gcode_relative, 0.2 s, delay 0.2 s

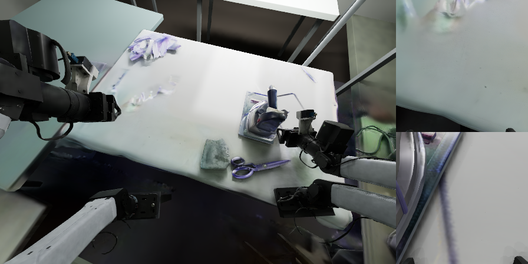R 267 -334 14, 74 2 -67, 1 -100 -1, 78. L 258 329 214, 41 0 -91, 1 -100 0, 70. Camera 38 78 562, 39 -3 -92, -4 -100 2

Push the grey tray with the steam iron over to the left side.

T1 G91 G1 X-6.2 Y15.7 Z-5.3 A1.9 B1.3 C2.7 S79.9
T2 G91 G1 X0.0 Y0.0 Z0.0 A0.0 B0.0 C0.0 S70.2
